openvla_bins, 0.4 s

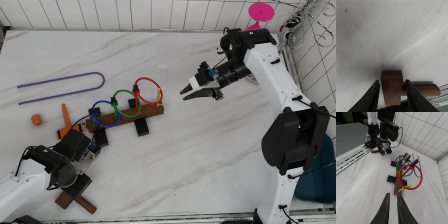R 48 -47 725, -86 43 26, -41 -90 14, 16. L -272 211 792, -6 42 91, 82 53 -19, 48. Camera 849, 6 -42 -90

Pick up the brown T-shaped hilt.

128 128 128 128 128 128 44 127 131 134 128 128 128 135
